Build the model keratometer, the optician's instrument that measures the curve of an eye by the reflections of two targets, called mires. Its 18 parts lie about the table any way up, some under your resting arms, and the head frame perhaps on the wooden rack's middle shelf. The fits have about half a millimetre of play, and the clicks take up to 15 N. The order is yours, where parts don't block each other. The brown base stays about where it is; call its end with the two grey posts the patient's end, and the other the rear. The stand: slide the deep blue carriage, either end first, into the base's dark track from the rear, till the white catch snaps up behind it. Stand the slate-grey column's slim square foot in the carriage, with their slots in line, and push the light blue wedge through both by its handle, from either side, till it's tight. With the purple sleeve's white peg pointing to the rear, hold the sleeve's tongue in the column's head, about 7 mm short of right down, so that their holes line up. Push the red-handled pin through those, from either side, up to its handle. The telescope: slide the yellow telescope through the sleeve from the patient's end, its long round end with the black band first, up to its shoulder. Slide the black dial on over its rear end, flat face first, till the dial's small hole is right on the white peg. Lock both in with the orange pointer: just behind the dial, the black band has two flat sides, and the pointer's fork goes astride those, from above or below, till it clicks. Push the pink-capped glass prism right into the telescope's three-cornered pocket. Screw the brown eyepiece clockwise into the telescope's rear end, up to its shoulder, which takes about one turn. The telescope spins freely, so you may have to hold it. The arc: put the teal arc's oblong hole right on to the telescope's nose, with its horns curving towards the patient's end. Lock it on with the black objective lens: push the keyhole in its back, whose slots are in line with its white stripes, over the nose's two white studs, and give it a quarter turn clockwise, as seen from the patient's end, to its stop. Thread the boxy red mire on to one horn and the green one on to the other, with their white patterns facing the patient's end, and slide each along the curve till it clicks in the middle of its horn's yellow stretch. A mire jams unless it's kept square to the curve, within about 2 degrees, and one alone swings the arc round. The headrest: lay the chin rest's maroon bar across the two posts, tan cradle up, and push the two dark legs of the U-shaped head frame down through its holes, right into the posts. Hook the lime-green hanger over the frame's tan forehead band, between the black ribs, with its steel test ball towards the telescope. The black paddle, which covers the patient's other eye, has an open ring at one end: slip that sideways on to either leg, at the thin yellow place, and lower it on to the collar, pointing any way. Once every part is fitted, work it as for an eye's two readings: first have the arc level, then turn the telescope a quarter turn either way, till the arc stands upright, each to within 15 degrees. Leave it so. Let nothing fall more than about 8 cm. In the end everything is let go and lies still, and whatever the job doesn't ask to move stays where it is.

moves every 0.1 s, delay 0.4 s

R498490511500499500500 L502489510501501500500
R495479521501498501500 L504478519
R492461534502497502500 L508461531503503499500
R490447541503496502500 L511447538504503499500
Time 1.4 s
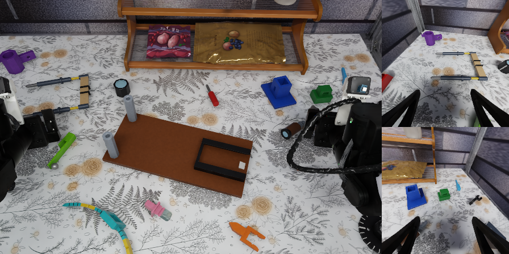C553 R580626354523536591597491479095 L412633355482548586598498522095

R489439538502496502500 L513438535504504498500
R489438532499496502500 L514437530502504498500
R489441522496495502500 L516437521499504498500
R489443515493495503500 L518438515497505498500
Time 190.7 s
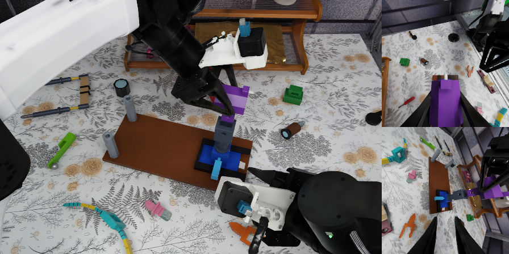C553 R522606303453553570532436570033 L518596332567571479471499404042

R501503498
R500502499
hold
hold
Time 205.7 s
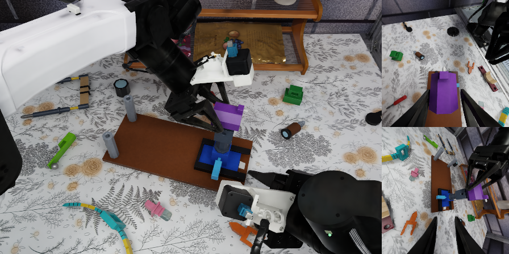C553 R523607302453556569529436571033 L515606332566571477472495404057

R499475510496506502514 L495492504
R498468512495507503508 L495492504
R499468511495506503500 L495493504
R502477506494504501500 L496494504
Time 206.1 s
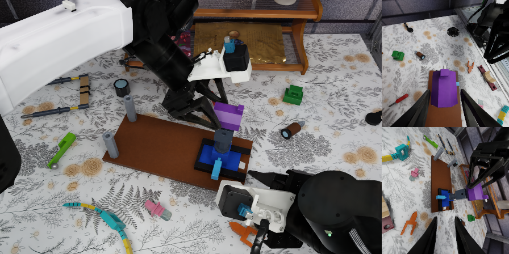C553 R523607302453556569529436572036 L514604333566571477472496404057

R504482503495503500500 L496494504
R503484502495503500500 L496495504
R503488501495502500500 L496495503
R503490501496502500500 L497495503
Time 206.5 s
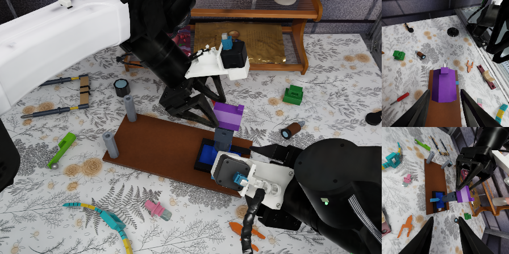C553 R521599306456556570535439571046 L513603333566571477472496404057

R503490501496502501500 L498495503
R501490501497502501500 L498495504
R501489501497502501500 L498495504
R501489501497502501500 L497495504
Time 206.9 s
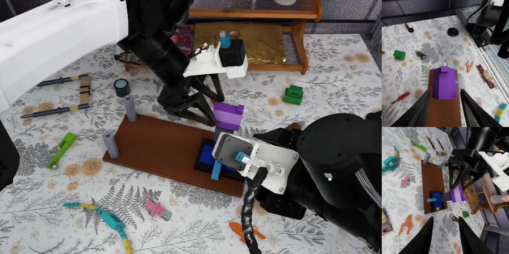C553 R522593308459558570538441571046 L512603333566571477472495404057

R502491501 L498498502
R502494500
R501496499
R500497498
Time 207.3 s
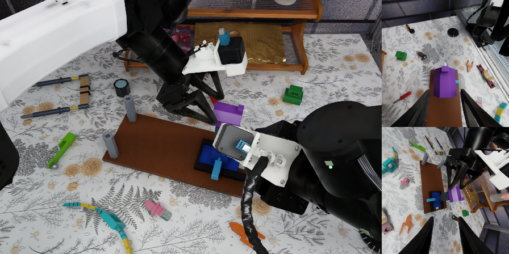C553 R522591309460559570540443571046 L512601334567571478471497404057

R500496499
R500495499
R500496499
R500498499
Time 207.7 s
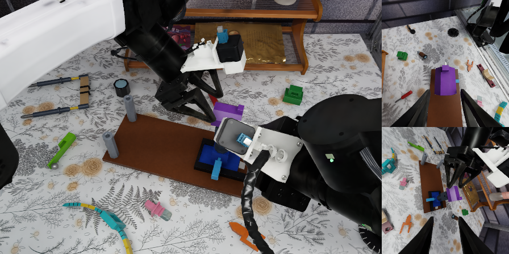C553 R523590309461560570541443571046 L511601334567571478471497404057

hold
hold
hold
hold
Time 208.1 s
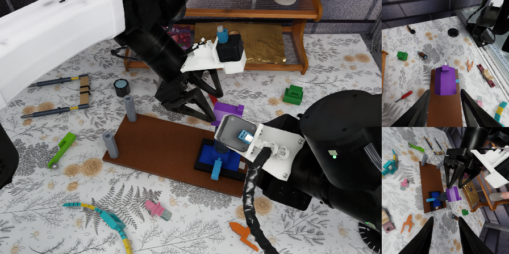C553 R523589309460560570541444572046 L511601334567571478471498404057

hold
R502485505498503501500 L498500501
R504471510496506502500 L496498501
R505463513495508503500 L495496501
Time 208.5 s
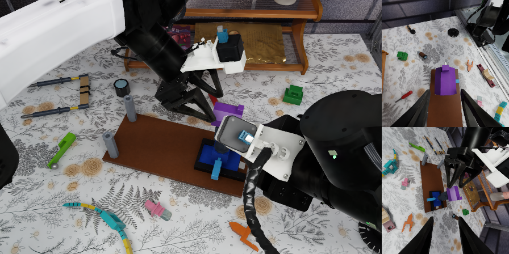C553 R523589309460561569541444572046 L511601334567571478471498404058

R508464512493509503500 L491494501
R511471511491510502500 L489493500
R511480508490509500500 L489493499
R511481511489511501500 L486491493
R511482514487513501500 L484488488
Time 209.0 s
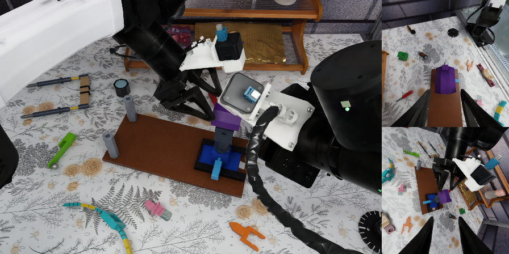C553 R523580313462560570547447571046 L511600334567571478471498404058

R509489511489511501500 L486490488
R506496515487513502500 L485497484
R505502519485515502500 L485504481497500501500
R501508531484517503500 L484509477496500502500
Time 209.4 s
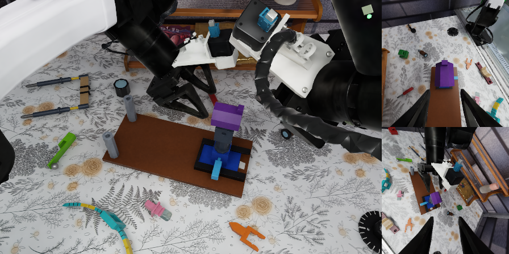C553 R525567319468564570559455567046 L508598335566572479471498404058

R498517535484517504500 L485507478
R498522526486514503500 L489505483
R495525524487512503500 L490506485
R493526524489511503500 L490507487
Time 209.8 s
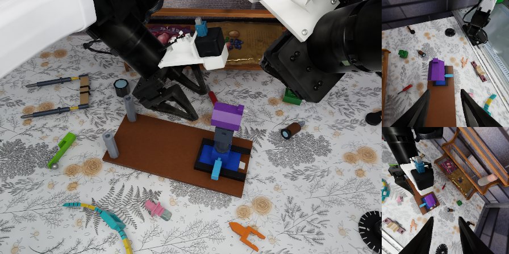C553 R527561327476570568571464561046 L503595330566572479471498404058

R493529529490511503500 L489508485
R495525521492508502500 L491506490
R494526521493507502500 L495505495
R492526522494507503500 L498505500
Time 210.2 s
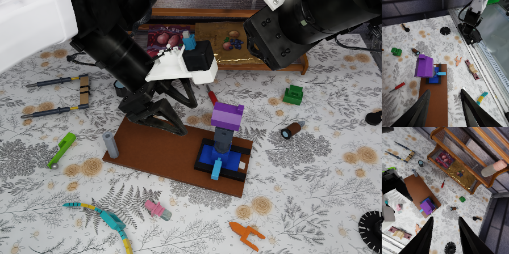C553 R525566338484578561581475553046 L499595323566572478471497404058

R491530528494508504500 L499507500
R492526523496506503500 L499507499
R492529522496506503500 L499507499
R491530521497505503500 L499506499
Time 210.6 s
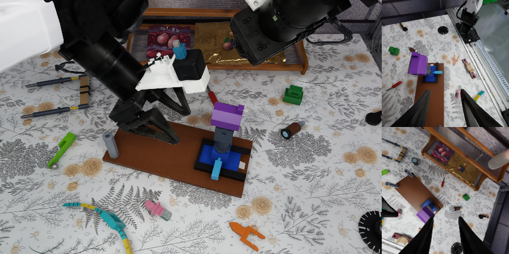C553 R524574345489583555586480548046 L496595320566572478471497404058

R491537525495506503500 L500502500
R493535520495505501500
R494539518494505501500
R494539517495504501500
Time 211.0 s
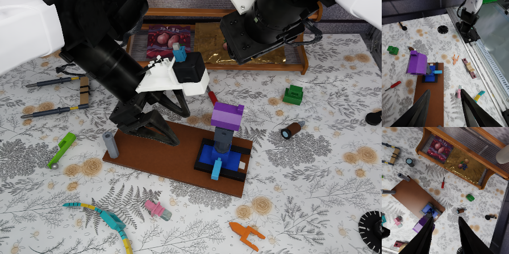C553 R523582352491585551589484542046 L496596320566572478471497404058

R494544519495505502500
R496540514495504501500
R496544512495503500500
R496545512496503501500
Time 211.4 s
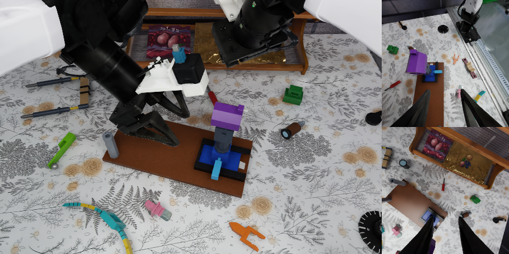C553 R520592359492587548592489536046 L496597320566572478471497404058

R496550514495504501500
R497543511495503500500
R497545509496503500500
R498543506496502500500
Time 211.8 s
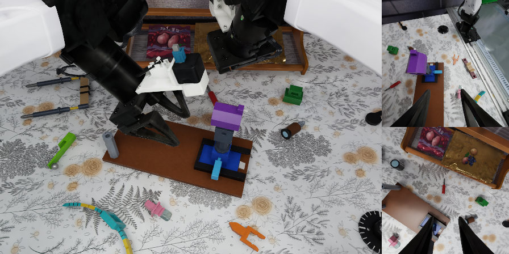C553 R519602364492589545594492533046 L496597320566572478471496404058

R498544505496502500500
R499542505496501500500
R499538504497501500500
R499532503
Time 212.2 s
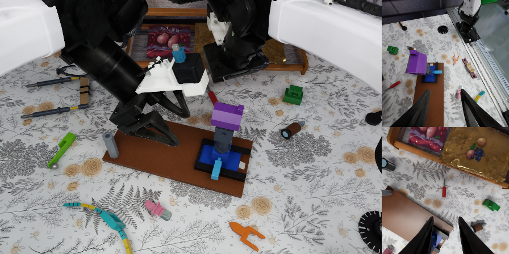C553 R519612367493590542595493529046 L496597320566572478471496404058

R499527503
R500525501
R501525500497500499500
R502525499497500498500
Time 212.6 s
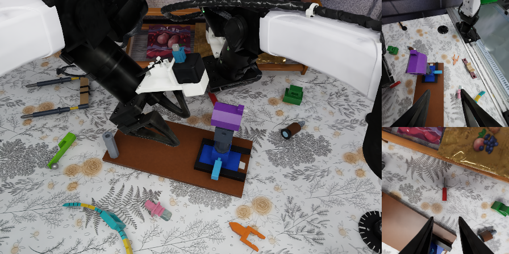C553 R518622369493591540596495527046 L496597320566572478471496404058

R502525498497500498500
R502525498497500498500
R502523497497499498500
R502520496496499498500
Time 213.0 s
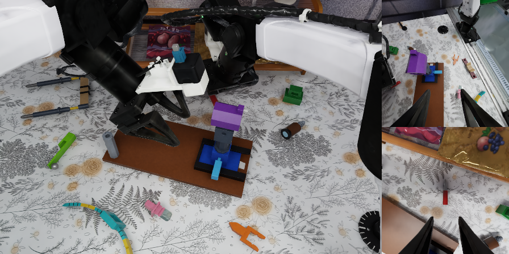C553 R517625371492591541596496527046 L496597320566572478471496404058

R503518495496499498500
R503517495496499498500
R503516495497499497500
R503516495497499497500
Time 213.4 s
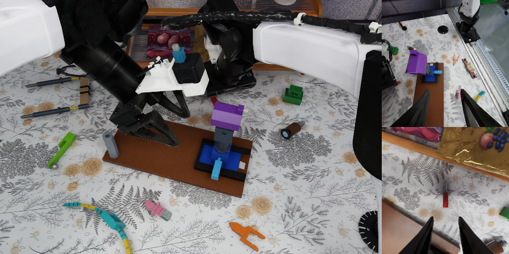C553 R517628372492591541596496527046 L496597320566572478471496404058

R503514495497499497500
R502510496
R501504498
hold
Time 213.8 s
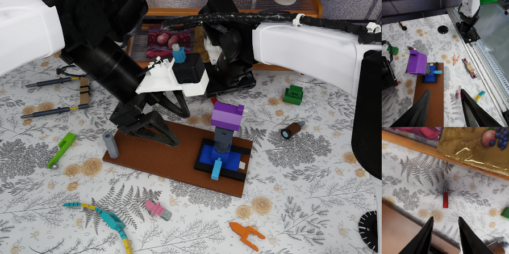C553 R517629372492591540596497527046 L496597320566572478471496404058

hold
hold
hold
R498507503501499498500
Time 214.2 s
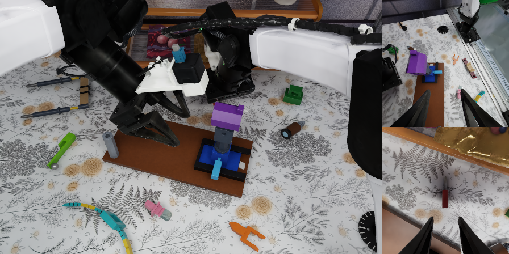C553 R518632371493592538596496527046 L496597320566572478471496404058

R497516507502499496500
R496523509501498496500
R496524509501498496500
R495516507
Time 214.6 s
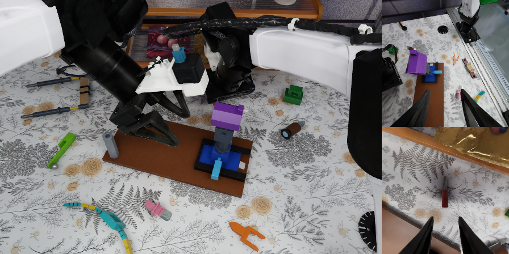C553 R518632371494592538596495527046 L496597320566572478471496404058

R495508508
R496504509
R498506509
R499508507501501500500
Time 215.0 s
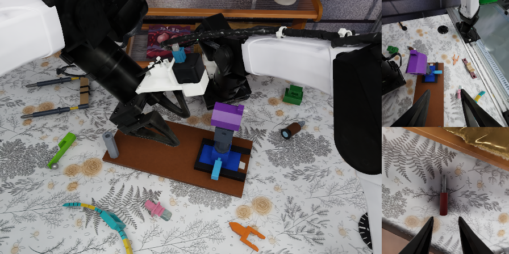C553 R518640372497593537595491528046 L496597320566572478471496404058

R499509506
R498508505500500501500
R498507506
R498505505
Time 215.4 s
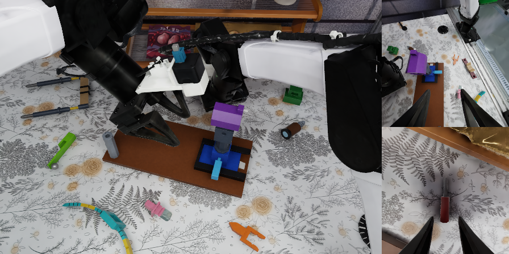C553 R517642374497592538595491529046 L496597320566572478471496404058

R498505504
R499505503
R499505502
R500505502
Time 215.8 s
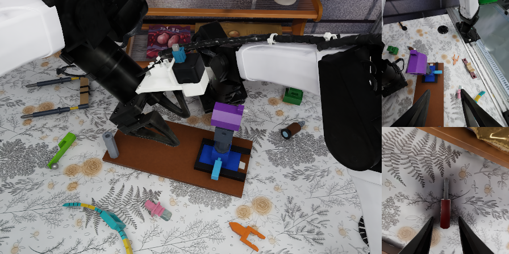C553 R517644374497592538595490529046 L496597320566572478471496404058

R500505502
R500505501
R500505501
R500505499
R501505498498500500460
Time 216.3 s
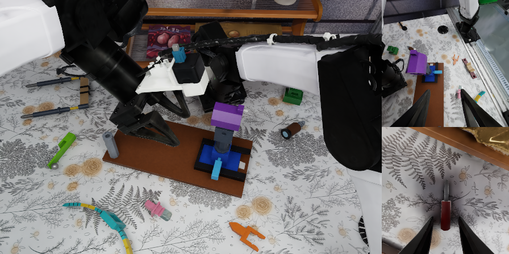C553 R517644375497592539595491529046 L496597320566572478471496404058

R501505497498500499460
R503504497498501498474
R503503497498501498487
R503503496498501498487
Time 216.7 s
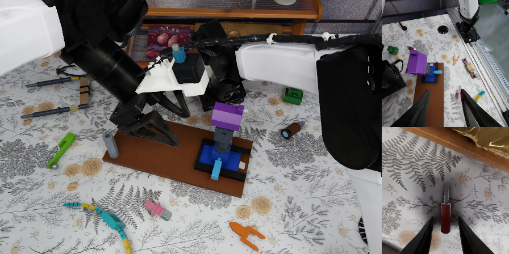C553 R516644376496592539595492529036 L496597320566572478471496404058

R503503496498501498487
R504503496
R503503497
R503503497
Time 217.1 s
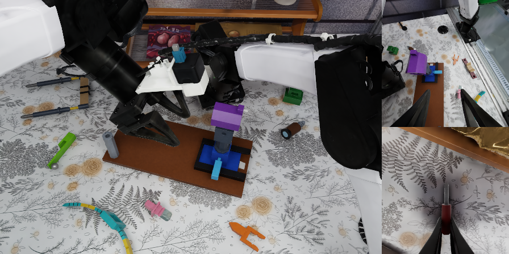C553 R516645376495592539595492530015 L496597320566572478471496404058

R503502497
R503503497
R503502497
R503502497
R503502497
R502502497
R502502497
R502502497
R502502497
R502502498
R502492498
R502481497
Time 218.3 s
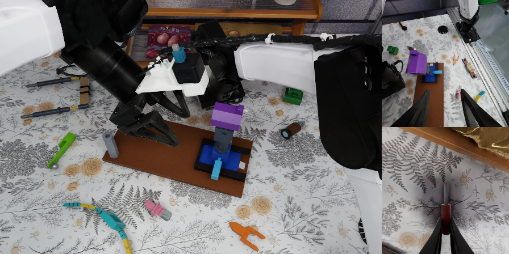C553 R516645376496592539595492529015 L496597320566572478471496404058

R503467499
R503453502501500502490
R499454506504500504490
R500443513509501506490
R501431519513502508490
R497432521515502509490
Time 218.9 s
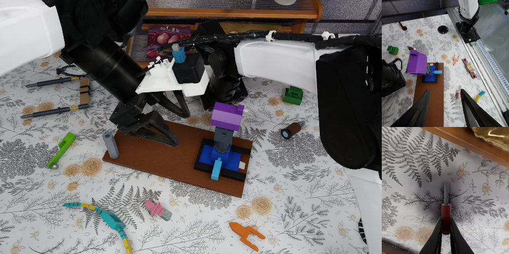C553 R519644373501594534595488529015 L496597320566572478471496404058

R499421524518503510490
R493427525518502511490
R489434525518501511490
R493429523519502511490
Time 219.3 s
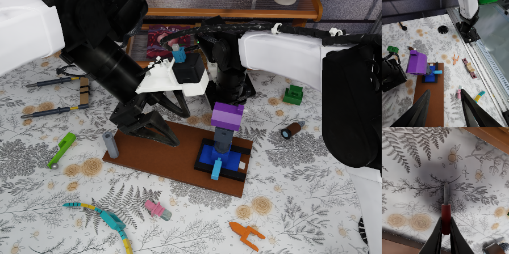C553 R524641370507596526595486528015 L496597320566572478471496404058

R498422520519503511490
R497424521519503511490
R493429523520502512490
R494427521520502511490
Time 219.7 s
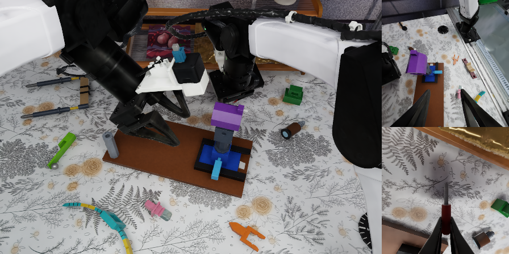C553 R527635371508596527596485525015 L496597320566572478471497404058

R493435519518501511490
R498425517519503511490
R496429519520502511490
R499420516521503511490
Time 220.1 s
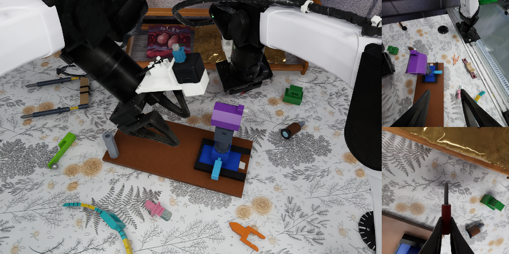C553 R529628371508595529596485522015 L496597320566572478471497404058

R495428517521502511490
R499423514521503511490
R496431516520503510490
R494437516519502510490
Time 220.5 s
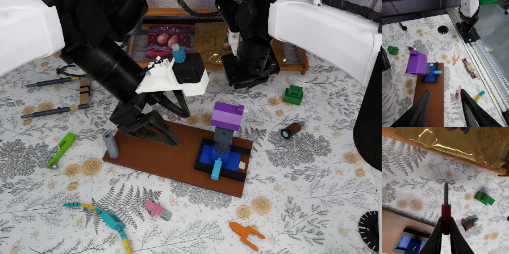C553 R532622370509595530597485520015 L496597320566572478471497404058

R497430513520503511490
R502422507521504511490
R501424509521503511490
R503417507522504511490
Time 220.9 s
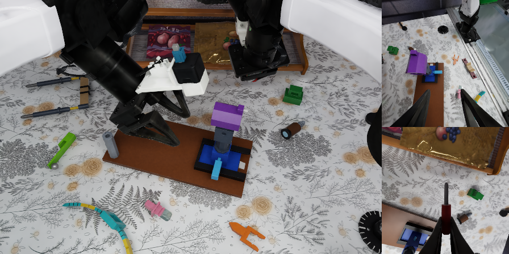C553 R534616369509594532597485517015 L496597320566572478471497404058

R499429510521503510490
R496440511519502510490
R499436505519503510490
R503427500521504511490
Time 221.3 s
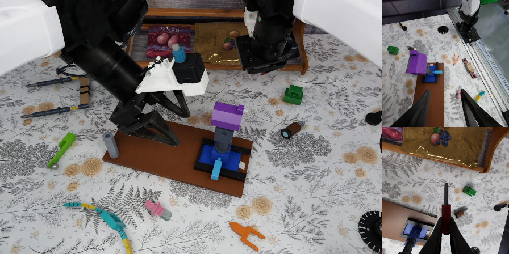C553 R537610367510593534598485513015 L496597320566572478471497404058

R502427502521503511490
R505420500523504511490
R501432503521503510490
R503432498521504510490
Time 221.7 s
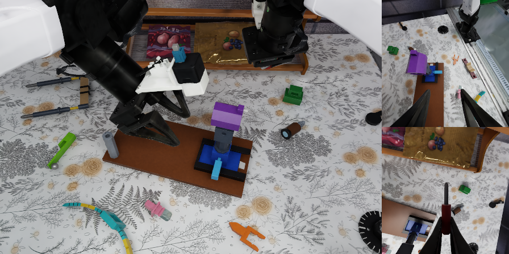C553 R539603366511593536598485510015 L496597320566572478471497404058

R504428492521505511490
R507420487523506512490
R504428492522504511490
R500438499521503510490
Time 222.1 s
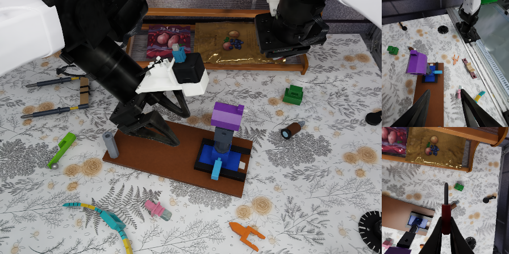C553 R543594362511591540599486505015 L496597320566572478471497404058

R500440495520503511490
R502438488520504511490
R504428479522505513490
R502431484522504512490
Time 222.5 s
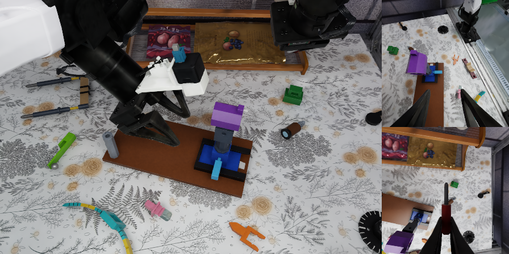C553 R546585357511589544599487500015 L496597320566572478471497404058

R501434480522504513490
R498438477522504513490
R497439470522505514490
R497446477520504513490
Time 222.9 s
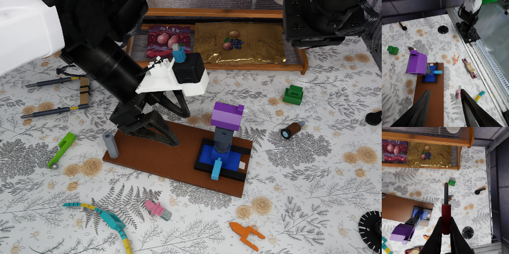C553 R548580353512588545599489496015 L496597320566572478471497404058

R495451474520504516490
R491457471519504517490
R487459464519503519490
R477462464520502523490
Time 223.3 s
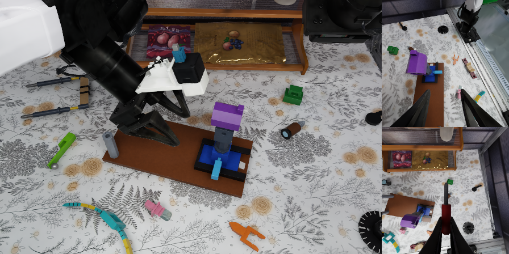C553 R550571345511585551599493490015 L496597320566572478471497404058

R473470468519502525490
R467477473517502527490
R461483482516501528490
R458485489515501528490
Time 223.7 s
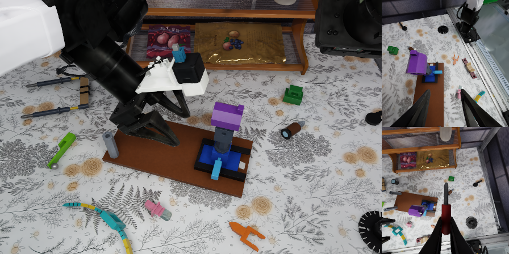C553 R548566332507583556599501487015 L496597320566572478471497404058

R456486492515501529490
R466477499515502527490
R465478499515501527490
R463479499514501528490
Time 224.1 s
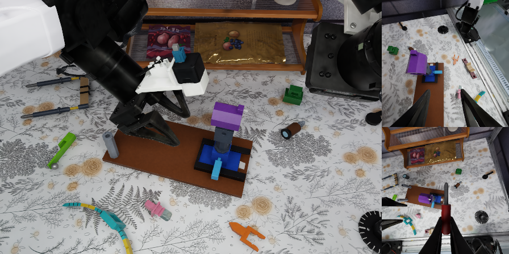C553 R541570320497582557599511488015 L496597320566572478471497404058

R458486494513499529490
R464479498512499527490
R464479499512500528490
R461480498511500530490
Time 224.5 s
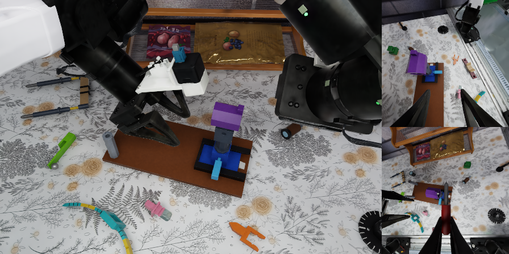C553 R532577316490581557597520488015 L496597320566572478471497404058

R457488493510499530490
R463480496510499528490
R463480498510500530490
R462481497510501532490
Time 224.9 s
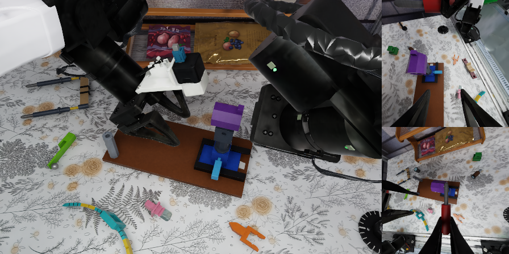C553 R526583313484581557596526489015 L496597320566572478471497404058

R459489493508501533490
R463479496508500530490
R464479499508502533490 L504497508
R463481498508502536490 L508494516
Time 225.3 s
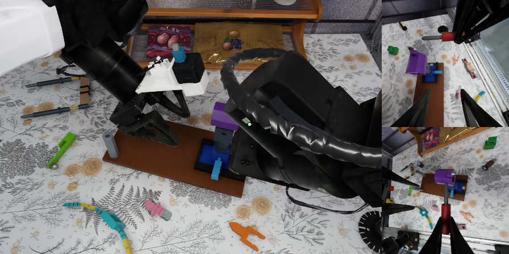C553 R518593308477579557593535490015 L496597320566572478471497404058

R465486496508502535490 L509495520
R465487496507502537490 L509499523498500501500
R465485500508504541490 L508501525496500501500
R470485505508506543490 L513505529496500501500
